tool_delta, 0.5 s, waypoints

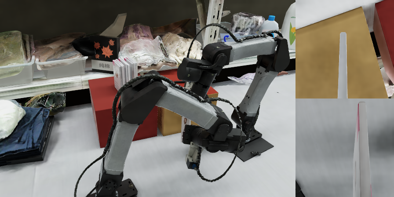R 149 502 717, -29 96 -1, 95 29 9, 36. L 153 550 674, -20 48 86, -96 -25 -9, 5. Camera 687, 0 52 86, 100 0 0

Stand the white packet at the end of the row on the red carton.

R504509505495503499499 L500500500500500500495
